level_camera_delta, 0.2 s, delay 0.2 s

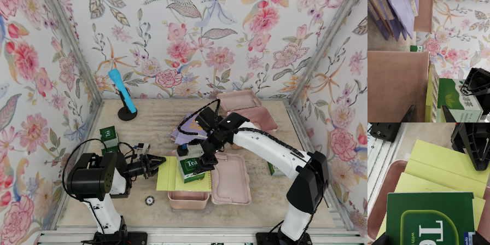R 32 684 355, -54 82 -19, -32 1 95, 67. L -84 758 406, 95 3 31, 2 -100 4, 24. Camera 886, 0 78 63, 100 0 0

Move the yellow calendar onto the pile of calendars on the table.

R500500500500500500497 L500498500501500500501
